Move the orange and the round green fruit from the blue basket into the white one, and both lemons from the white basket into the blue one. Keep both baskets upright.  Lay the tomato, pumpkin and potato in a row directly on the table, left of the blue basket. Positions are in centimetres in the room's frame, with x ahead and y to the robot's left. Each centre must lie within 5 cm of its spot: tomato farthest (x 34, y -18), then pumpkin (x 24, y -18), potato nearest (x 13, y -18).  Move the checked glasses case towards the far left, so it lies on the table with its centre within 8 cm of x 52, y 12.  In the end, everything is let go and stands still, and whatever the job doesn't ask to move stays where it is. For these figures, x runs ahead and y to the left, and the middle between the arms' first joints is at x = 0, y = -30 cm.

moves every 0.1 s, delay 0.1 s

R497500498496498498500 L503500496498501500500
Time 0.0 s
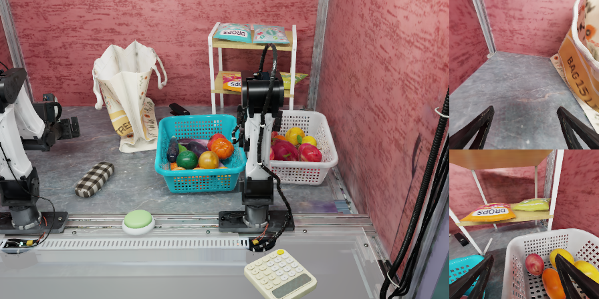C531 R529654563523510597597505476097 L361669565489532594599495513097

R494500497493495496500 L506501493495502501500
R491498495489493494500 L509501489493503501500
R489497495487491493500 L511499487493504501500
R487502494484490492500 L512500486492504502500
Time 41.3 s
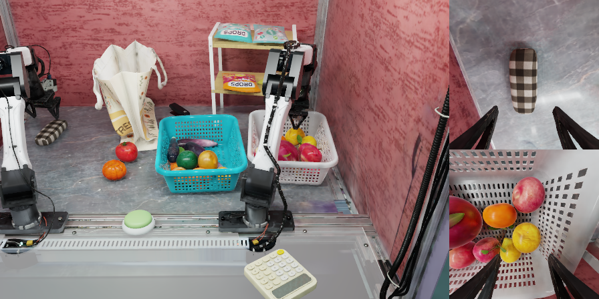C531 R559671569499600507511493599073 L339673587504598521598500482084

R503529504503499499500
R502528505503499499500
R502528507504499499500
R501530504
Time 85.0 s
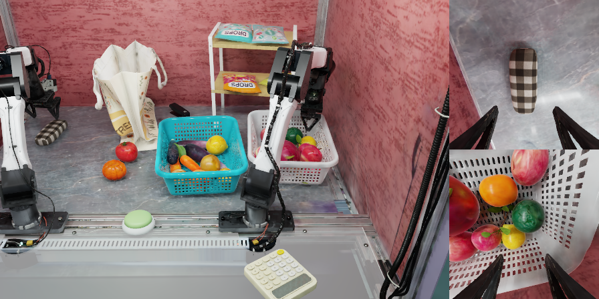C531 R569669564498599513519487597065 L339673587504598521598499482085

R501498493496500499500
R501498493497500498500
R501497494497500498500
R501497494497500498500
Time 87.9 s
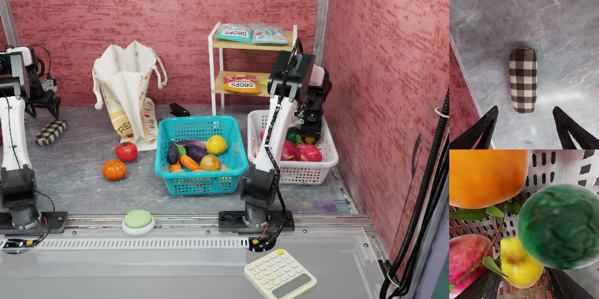C531 R571686562505599511520488597062 L339673587504598521598499482085

R497513498498501501490
R497511499498500501490
R497511498498500501490
R497511498498500501490
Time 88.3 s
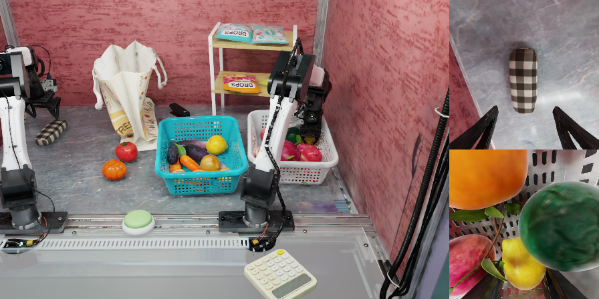C531 R571687562505599511521488597054 L339673587504598521598499482085

R497510499499500501490
R497510498499500501495
R497510498499500501495
R499500498499500501495
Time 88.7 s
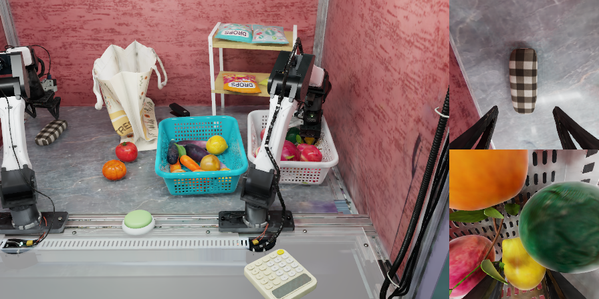C531 R571687562505599511521488597053 L339673587504598521598499482085

R501491499498500501505
R502473498
R505455500
R504440499
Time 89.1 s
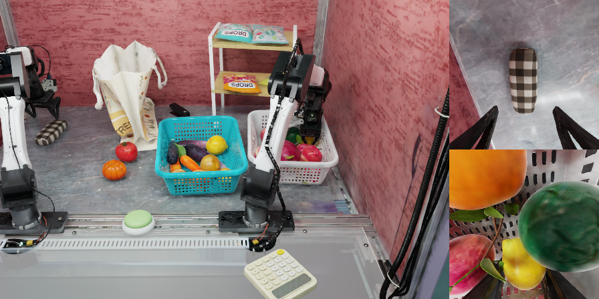C531 R572686562505599509521490597053 L339673587504598521598499482085

R503431497
R500450491
R498467488
R497481487
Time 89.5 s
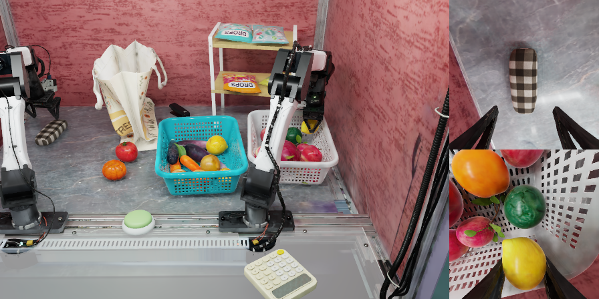C531 R573672565505599511521488597053 L339673587504598521598499482085

R499483491
R501482494
R502482496
R502483498
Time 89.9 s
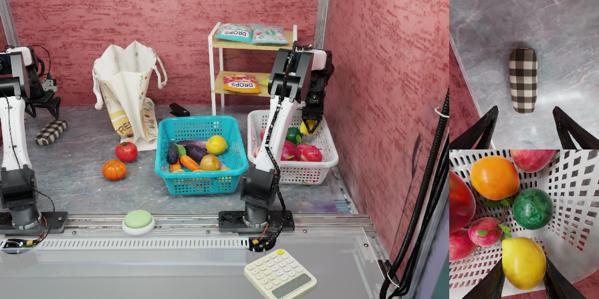C531 R571672563503600507521492597053 L339673587504598521598499482085

R503484499503499499500
R503487499503500499500
R502490499
R501493501
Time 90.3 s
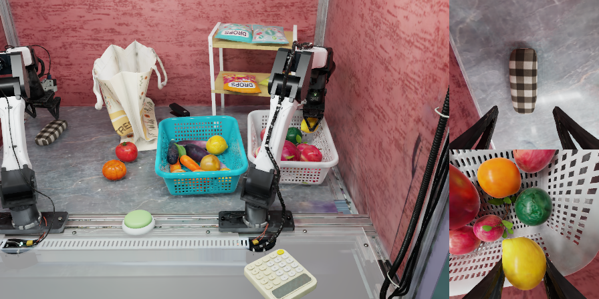C531 R572669562504600508521491597053 L339673587504598521598499482085

R500498502
R499501502
R499502501
R499502501
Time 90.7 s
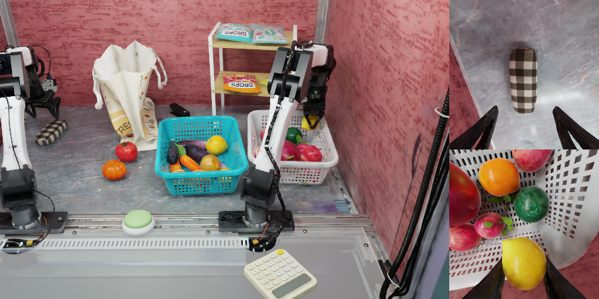C531 R572667562505599510521489597053 L339673587504598521598499482085

R499502501
R499502501
R499502501
R499502501
R500502501
R500502501
R499486500
R498471500500502499500
R484460496500503499500
R469461488498504500500
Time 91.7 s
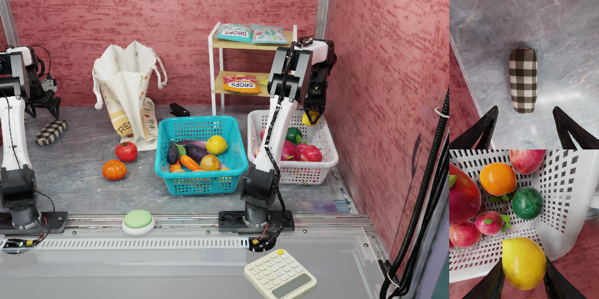C531 R573661564506599513521486597053 L339673587504598521598499482085

R456475480496505501500
R450481480496504500500
R461489482497504499500
R466496484497505499500
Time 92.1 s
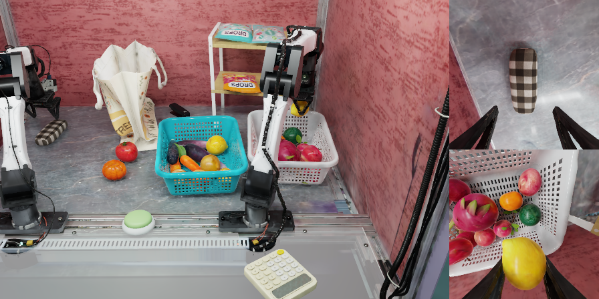C531 R560652560505599513522487597053 L339673587504598521598499482085

R467501485497506498500
R468503486498506498500
R464500489500505498500
R464498490501506497500
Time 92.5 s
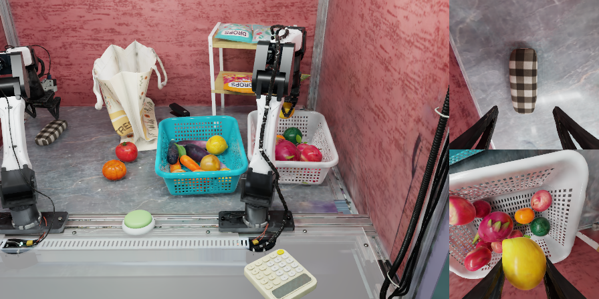C531 R547652555504600509524490597053 L339673587504598521598499482085

R470499491501506497500
R468500491500506497500
R467501490500506497500
R473502492500506497500
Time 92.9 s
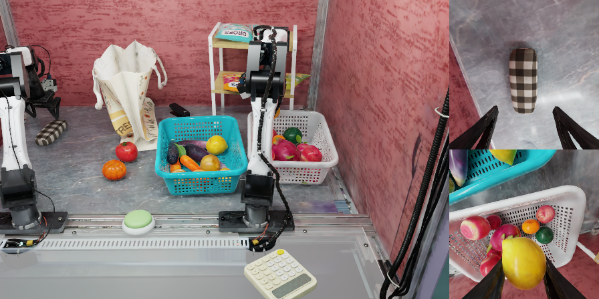C531 R535652552506599509526489596053 L339673587504598521598499482085

R470501491500506498500
R469500490501506497500
R476501492500505497500
R473501491500505497500
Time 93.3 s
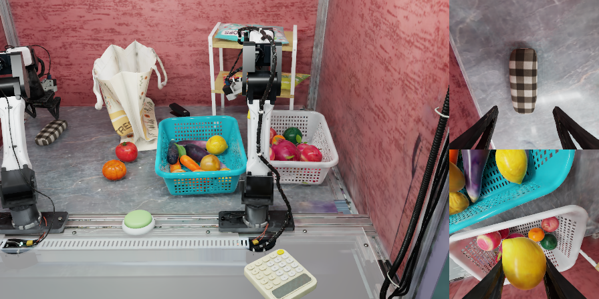C531 R524652550506599509527489596053 L339673587504598521598499482085

R471501490500506498500
R465505487500507497500
R460506486500506498500
R462512487500507497500
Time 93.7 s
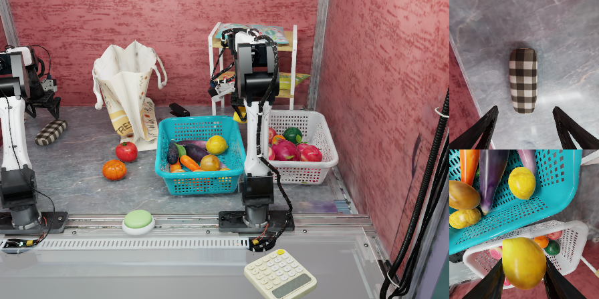C531 R513652547507599509528489595053 L339673587504598521598499482085

R466517489501508497500
R478515493501508497500
R484522496502507498500
R487529499503506498500
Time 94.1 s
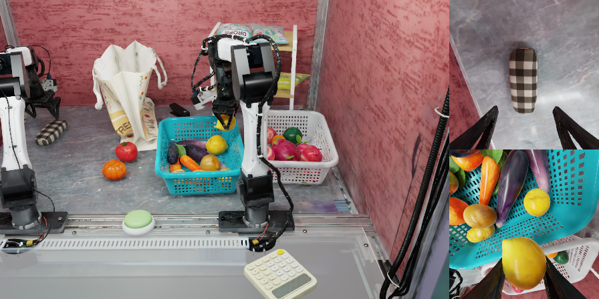C531 R501657542508599507531491595053 L339673587504598521598499482085

R487534499502504498500
R489538502503503498500
R494538506504503499500
R498539507503503499500
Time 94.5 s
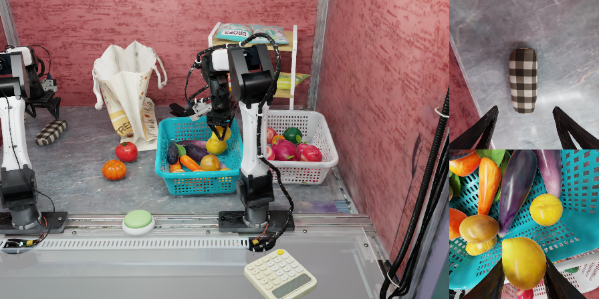C531 R497666540509599507533490594053 L339673587504598521598499482085

R499528508503502499500
R498525509503501499500
R499524507
R500526504
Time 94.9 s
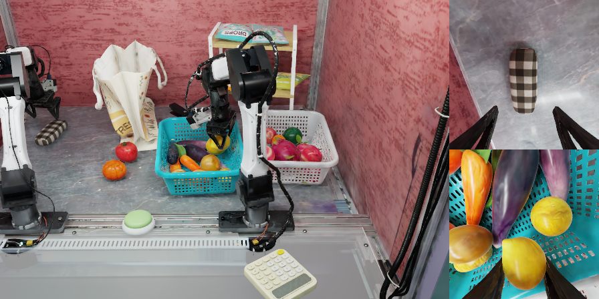C531 R497674541508599509535488593053 L339673587504598521598499482085

R500525502
R500521502
R500519502
R500518502
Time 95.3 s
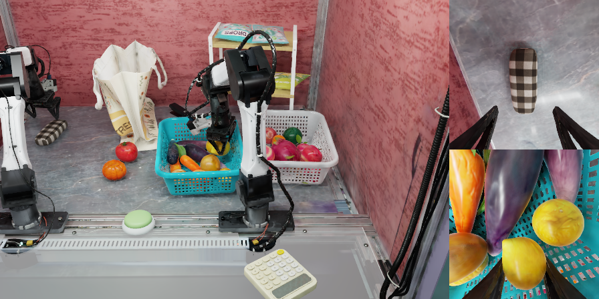C531 R497679541508599510535488593053 L339673587504598521598499482085

R501518501
R501518500499501497500
R501516499499501497500
R501514498498501497514
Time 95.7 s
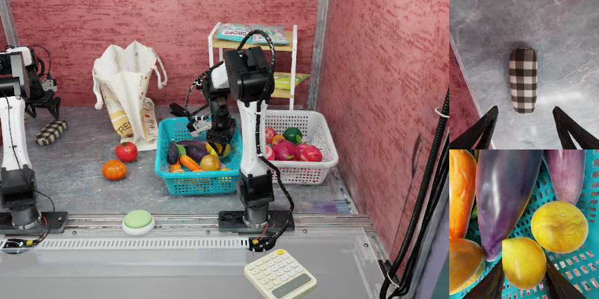C531 R497681542508599511535486593053 L339673587504598521598499482085

R501513497497500497510
R501511497498500498505
R501510497498500498500
R501510497
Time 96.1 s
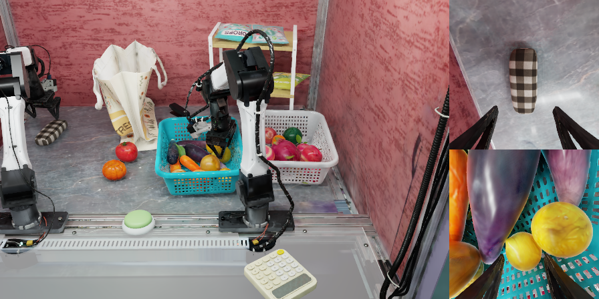C531 R497682542509599511535487593063 L339673587504598521598499482085

R501508497
R501505498
R500503498
R500502497
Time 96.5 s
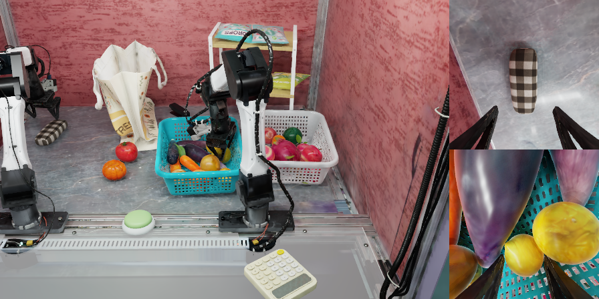C531 R497684542510599511535486593063 L339673587504598521598499482085

R500502497
R500501498
R500501498
hold
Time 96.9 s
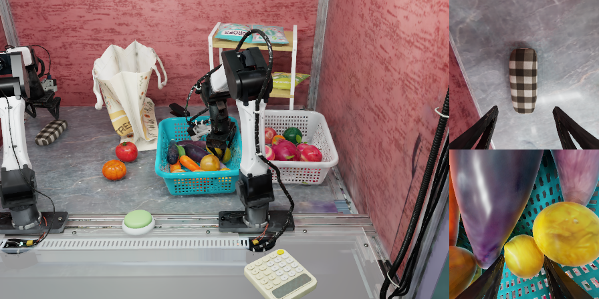C531 R497684542511599511535486593062 L339673587504598521598499482085

hold
R499483499
R499467499
R499455499500504501500
R499448501502508502500
R499452496503515503500
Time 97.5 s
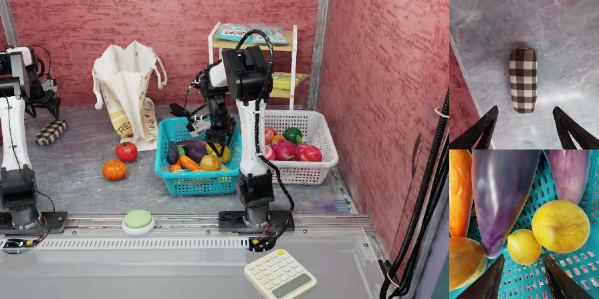C531 R497679542511599508536488593062 L339673587504598521598499482085

R499458492503520504500
R497465485502524505518
R495468483503526505518
R491470479504527506510
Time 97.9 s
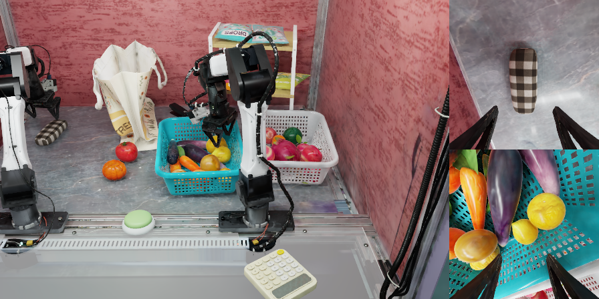C531 R496669540510599507552489585075 L339673587504598521598499482085

R489471477505528506500
R487475472505529506500
R487480466504529506500
R487487460503529506500
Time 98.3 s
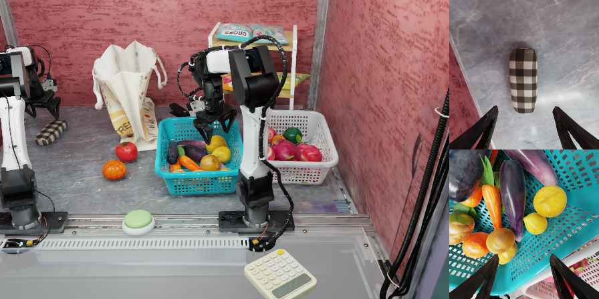C531 R491663532507599508571490570080 L339673587504598521598499482085

R486489459503529506500
R486491462503527505500
R487493469503525505500
R492494478503521504500
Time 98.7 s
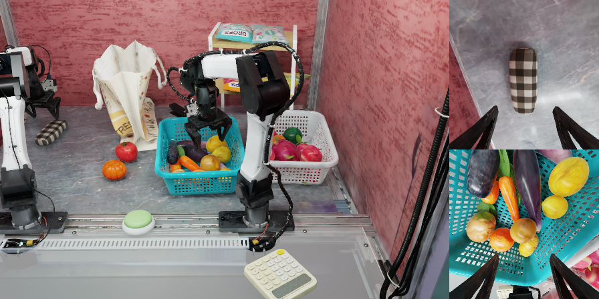C531 R486662518504600507585493552080 L339673587504598521598499482085

R494496483503520504500
R495496487504518504500
R495497488504517504500
R496496491504515504500
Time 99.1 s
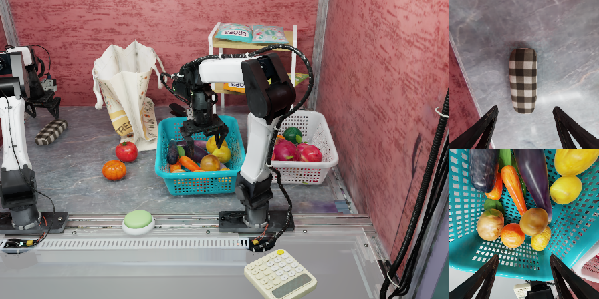C531 R483663511504600506593494537080 L339673587504598521598499482085

R496495495504512504500
R497497497504512504500
R497499498504513504500
R497500499504514505500
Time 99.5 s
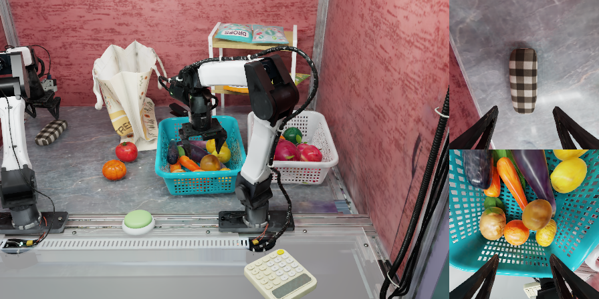C531 R482664507504600505596495527080 L339673587504598521598499482085

R495500501505514505500
R495497503505511505500
R496495505505507505500
R496494506505504504500
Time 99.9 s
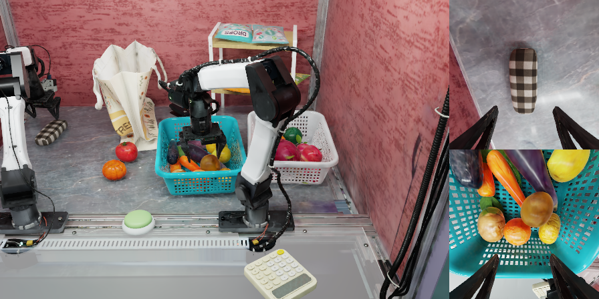C531 R482665505503600505599496516080 L339673587504598521598499482085

R497494506505502504500
R498494506505502503500
R498494506505501503500
R498494505504501502500
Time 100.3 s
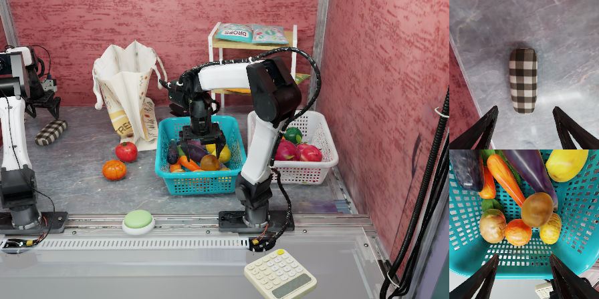C531 R482665506502600506599497513080 L339673587504598521598499482085

R499496505503500501500
R500498504
R500499503
R500499503
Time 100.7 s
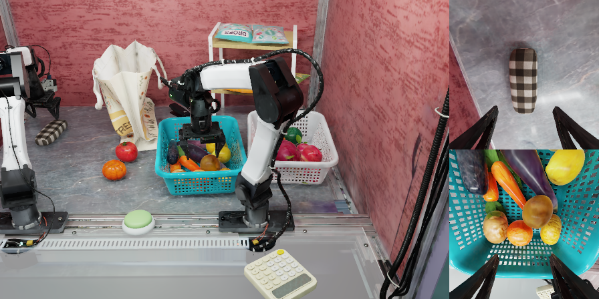C531 R481664506500600508599499513080 L339673587504598521598499482085

R500499502
hold
hold
hold
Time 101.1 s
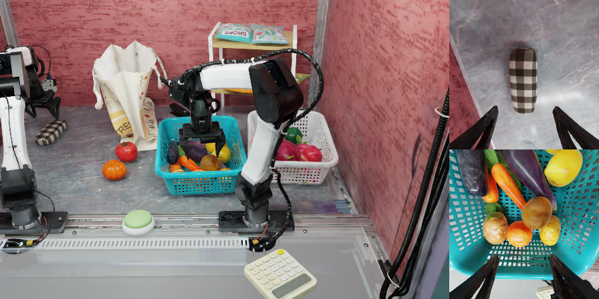C531 R481664507501600509599498513080 L339673587504598521598499482085

R498508501500504506495
R495516501499508512495
R495529500499508512493
R494537500498507510500
R491540501499504507500
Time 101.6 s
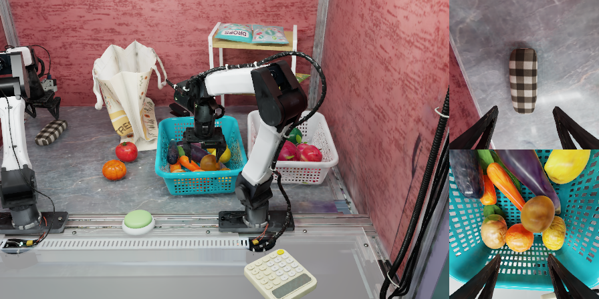C531 R482670506495599510600504508073 L339673587504598521598499482085

R490539502500502506500
R491535503500501505500
R492531503500501504500
R496527502
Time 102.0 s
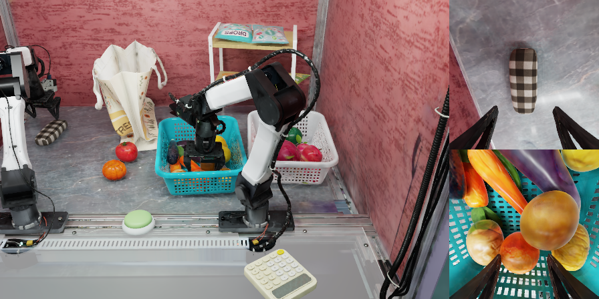C531 R480680507491599510599509506072 L339673587504598521598499482085

R499525499
R499518499
R498514499
R499510499
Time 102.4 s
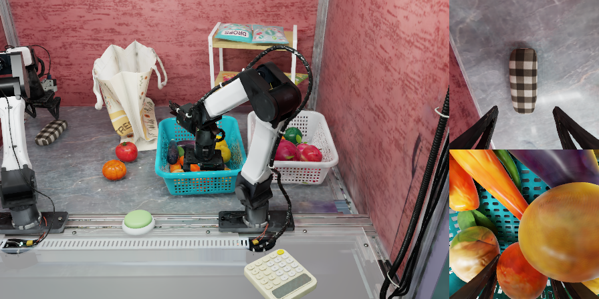C531 R480686507490599510599509506072 L339673587504598521598499482085

R499508499
R499506499498501501495
R499506498498501501495
R499506497498501500490
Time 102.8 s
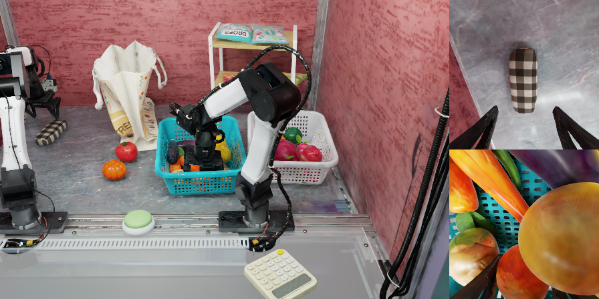C531 R480687507490599511599509506069 L339673587504598521598499482085

R500506497498501500490
R500505497498500500490
R500505498498500500490
R500505497498500500495
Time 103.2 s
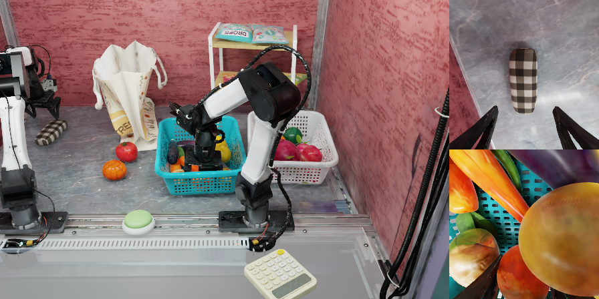C531 R480687507490599511599510506065 L339673587504598521598499482085

R500505497498500500495
R500496498498500500495
R500486498498500500505
R500469498
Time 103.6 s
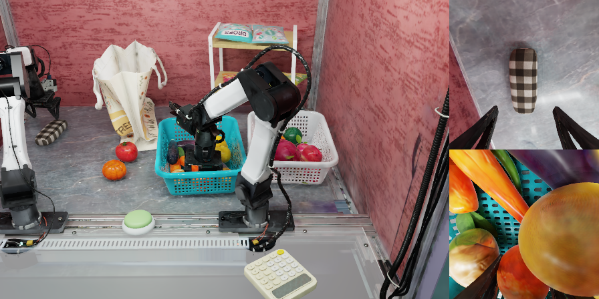C531 R480687507490599511599509506064 L339673587504598521598499482085

R501453498
R502441498
R505439495
R508459490497500498500
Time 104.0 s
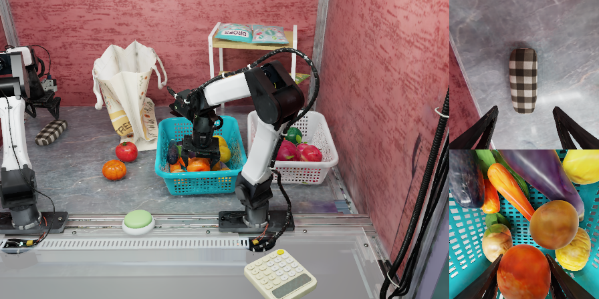C531 R477674509487598512599512505064 L339673587504598521598499482085

R510479488496500497500
R511494488496500496500
R508495491497500497500
R505494495
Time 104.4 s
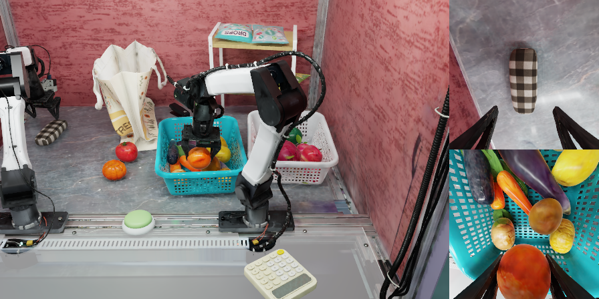C531 R479668508489599510599510505064 L339673587504598521598499482085

R503494497
R500494500
R499496501
R499498501
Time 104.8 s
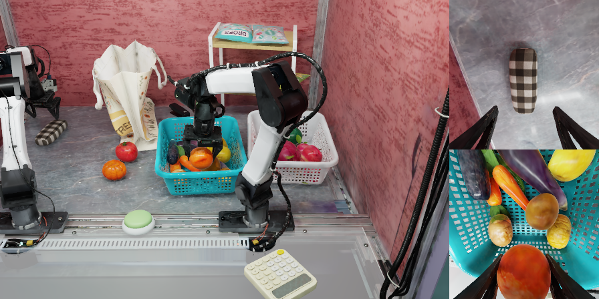C531 R480666507490599509599509505065 L339673587504598521598499482085

hold
hold
R505486505502495499500
R511472509503490497500
R520469514504487496500
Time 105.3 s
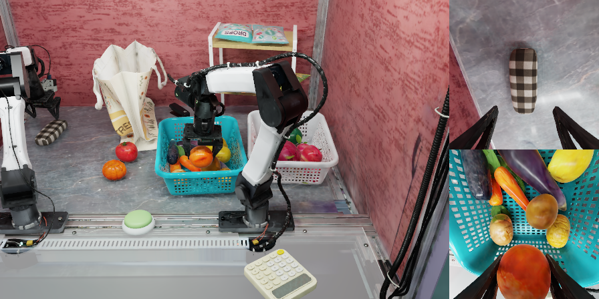C531 R480664507490599509599510506065 L339673587504598521598499482085

R529476515504486495500
R535490513502486493500
R534496512500486493500
R530499514501486494500
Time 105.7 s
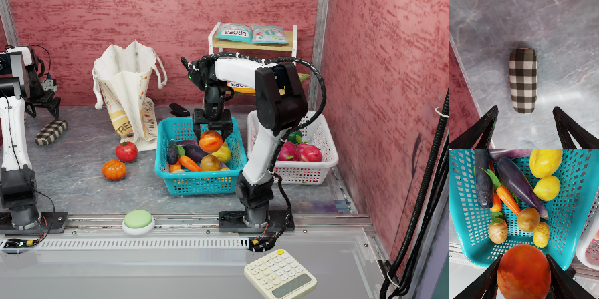C531 R488656513491599514599507514065 L339673587504598521598499482085

R528500516501487496500
R528501517501487496500
R527502518501486496500
R526502519501485497500
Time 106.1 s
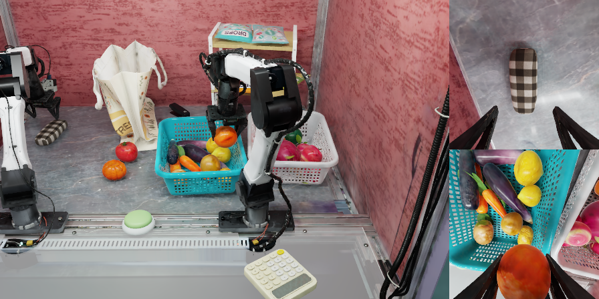C531 R499655518494599515598502521065 L339673587504598521598499482085

R526503520502485497500
R528503522502485497500
R527502524503485498500
R528502527503485498500
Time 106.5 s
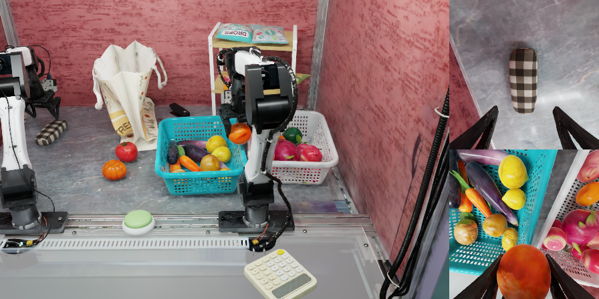C531 R509655523497599515596498529065 L339673587504598521598499482085

R529502528504484498500
R531502529504483498500
R532502530504483498500
R521502524504486499500
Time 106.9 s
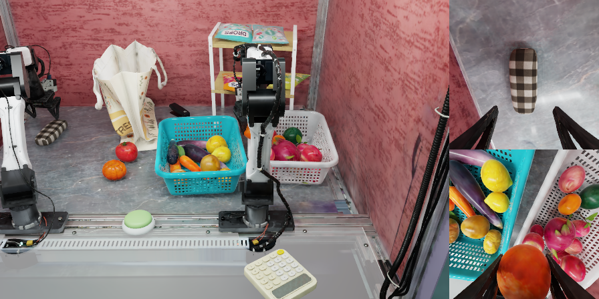C531 R521655531499599517593494538065 L339673587504598521598499482085

R521503524504486499500
R524503525504486499500
R524502525503487500500
R528503527504487499500
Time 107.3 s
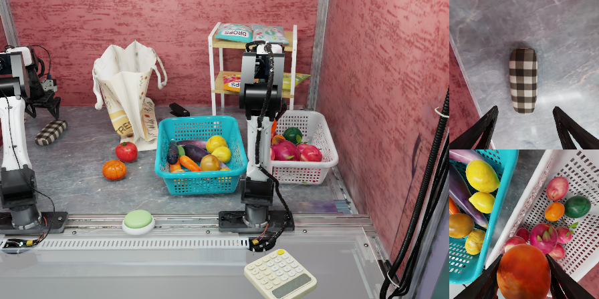C531 R530655537500598519588491546065 L339673587504598521598499482085

R528503527504486499500
R530503527504486499500
R532503529504486498500
R532504529504485498500
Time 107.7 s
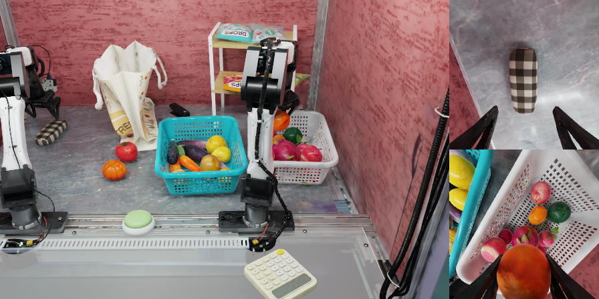C531 R540655544501598522584488553065 L339673587504598521598499482085

R529504527504486499500
R530506527504486499500
R531508528503486499500
R526508525503487499500
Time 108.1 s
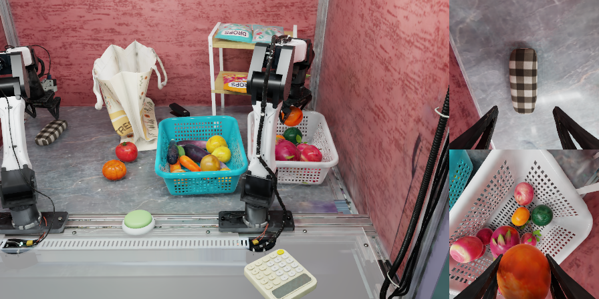C531 R552655551501597525578483561065 L339673587504598521598499482085

R526515524504486499500
R526520523504485499500
R527522524504485499500
R523531523504489499500
